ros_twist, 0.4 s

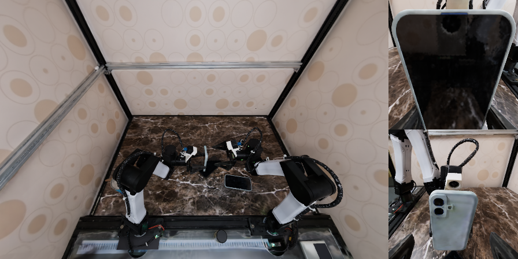R 284 -55 181, -1 100 0, 100 1 -1, 94. L 281 9 128, 1 -100 -5, -100 -1 10, 74. Camera -60 61 798, 64 -1 -77, -1 -100 1

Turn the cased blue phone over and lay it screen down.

right_twist: {linear: {x: 0.000, y: 0.000, z: 0.000}, angular: {x: 0.00, y: 0.00, z: 0.00}}
right_gripper: {position: 0.095}
left_twist: {linear: {x: 0.000, y: -0.001, z: -0.001}, angular: {x: 0.00, y: 0.00, z: 0.00}}
left_gripper: {position: 0.033}
